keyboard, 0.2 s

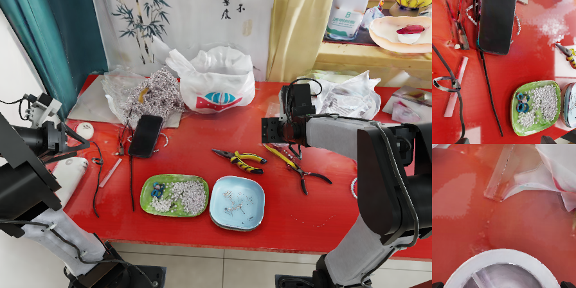R 184 629 520, -1 78 63, 100 1 0, 81. L -321 539 391, 59 72 37, 79 -62 -5, 53. Camera 699, 0 80 60, 100 0 0

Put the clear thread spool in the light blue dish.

R> a14 s23 q4 x40
